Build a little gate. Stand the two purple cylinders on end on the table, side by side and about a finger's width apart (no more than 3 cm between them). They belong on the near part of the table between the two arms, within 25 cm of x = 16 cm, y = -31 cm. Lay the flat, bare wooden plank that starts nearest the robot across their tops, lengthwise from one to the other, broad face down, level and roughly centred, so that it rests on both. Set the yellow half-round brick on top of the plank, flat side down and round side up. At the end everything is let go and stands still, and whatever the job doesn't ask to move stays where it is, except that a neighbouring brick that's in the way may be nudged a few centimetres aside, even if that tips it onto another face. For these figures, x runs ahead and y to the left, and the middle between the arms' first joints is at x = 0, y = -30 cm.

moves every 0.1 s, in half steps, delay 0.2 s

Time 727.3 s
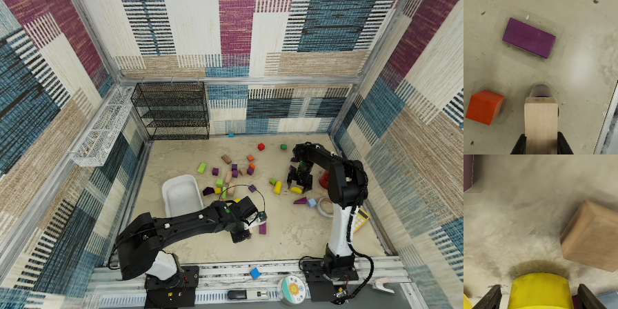C551 R579721371494598480594499466068 L512707316531595509529500404024

hold
hold
hold
R500500500500500500460 L498500499500502500539
R500500497500500500460 L498500499500500500539
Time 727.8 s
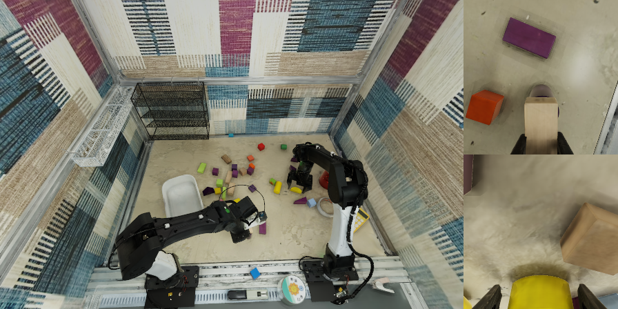C551 R579721371494598480594499466068 L512707316531595509529500404024

R498500499500500500460 L500500500500500500531
R500500500500500500460
R500500500500500500460
hold
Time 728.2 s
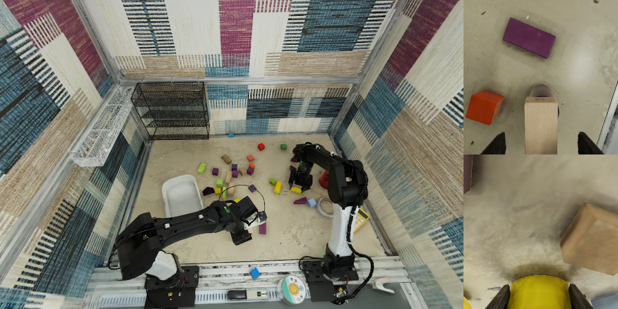C551 R579721371494598480594499466052 L512707316531595509529500404061

hold
R500486500 L498488499
R500472500 L498476499
R500448500504498498490 L497452498
R500424500510496497490 L497426500
R489400494523490493490 L481408508503488492500
R480382487536484490490 L459402511505476491500
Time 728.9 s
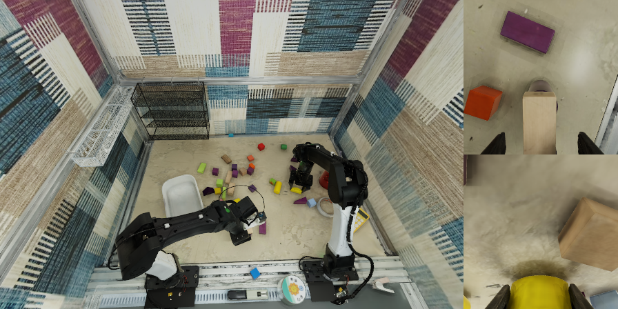C551 R579721371494598479594499466052 L511706316529595508529499404061

R464392471543482488490 L430418511503466492500
R449418457543480488490 L418430514502460494500
R453450463537484489490 L425446514502462494500
R452466470539486490490 L420454511501462496500
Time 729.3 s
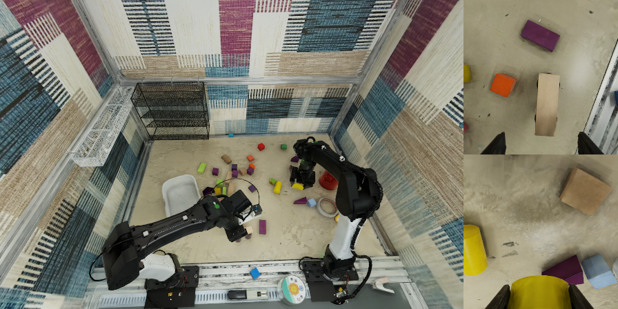C551 R576706367498600493596500472052 L505694317533593513538500407061

R452470477542488492490 L416462510500462497500
R452470480543490494490 L417470508498466499500
R445466479547488496490 L417474505500466500500
R439466477551488497490 L418478504501468498500
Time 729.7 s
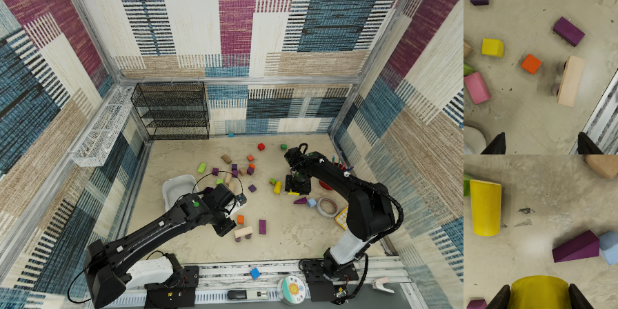C551 R568704357503600506598498482052 L494686321534591522555500416061

R448470482545492498490 L430484501500472500500
R446468481548492500490 L444492499498478499500
R444466481550494501490 L458502498498484499500
R450468483547494502490 L467506497498488499500
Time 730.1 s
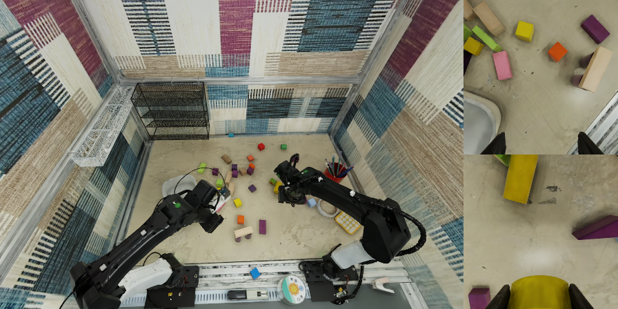C551 R559702348505597522600497491052 L483682323531590529568500426061

R442464480548492504490 L478504495500492500500
R442464480552494505490 L491498495
R448466482546496506490 L497496495
R443462478549496508490 L497496495
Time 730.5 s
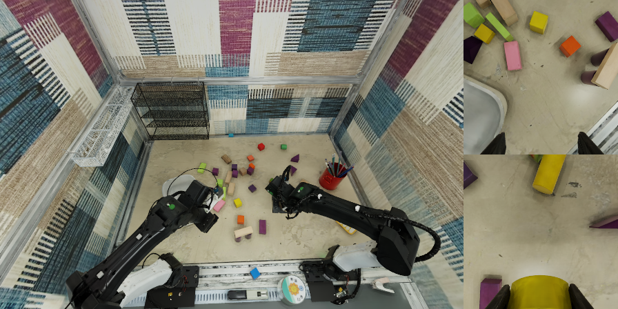C551 R551701341504592539600496500052 L478683323529591531572500431061

R442460480550496511490 L497496495
R446460481547496512490 L497496495
R443460475547496514490 L498496496
R441458474549496516490 L497498498
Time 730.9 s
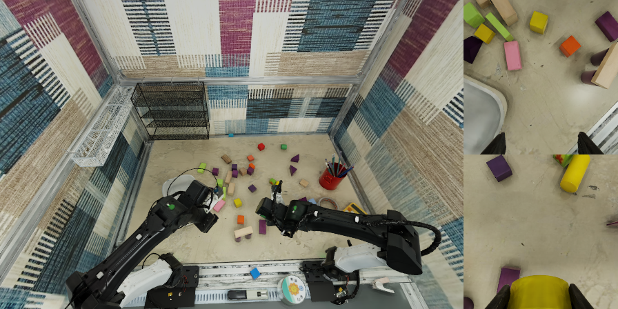C551 R543701333500584554600494508052 L478683323529591531572500431061

R446462475546496513490
R443466473546496513490
R441464471549496516490
R445464472543496516490
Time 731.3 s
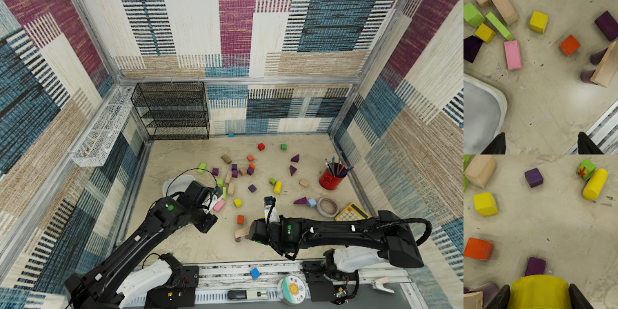C551 R534699326493573568599495515052 L477683323529591531573500431061

R441462468544494519490
R443458473542494521490
R440458470541494522490
R449456480532496520490
